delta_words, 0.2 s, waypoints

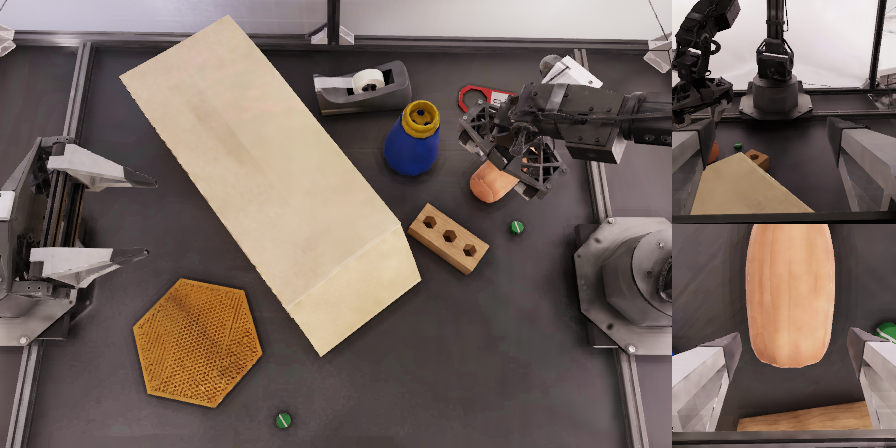R 246 692 302, 15 98 11, 70 -2 -71, 60. L -180 456 151, 100 -5 -2, -2 1 -100, 61. Camera 773, 1 95 30, 100 -1 0

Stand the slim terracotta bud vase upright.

R right 70 away 70 tipnear 20 cw 2 tipleft 23 open 1 L right 0
